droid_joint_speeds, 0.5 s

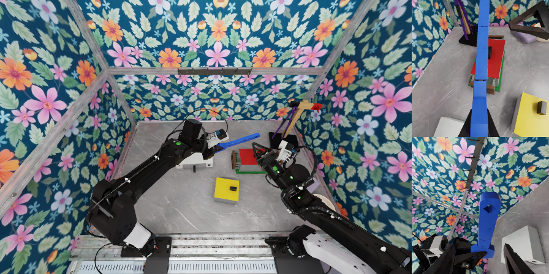R joints 26 55 24 35 -2 67, 317 -144 291, 88 47 6, 24 -33 -91, 56. L joints -30 92 76 -20 33 34, 350 -4 248, 30 -81 -51, -95 -25 -17, 13. Camera -44 63 804, 63 0 -77, 0 -100 0

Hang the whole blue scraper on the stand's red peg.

[-0.05, 0.29, 0.01, 0.36, -0.04, 0.08, 0.39, 0.00, 0.01, 0.01, 0.00, 0.00, 0.00, 1.00]
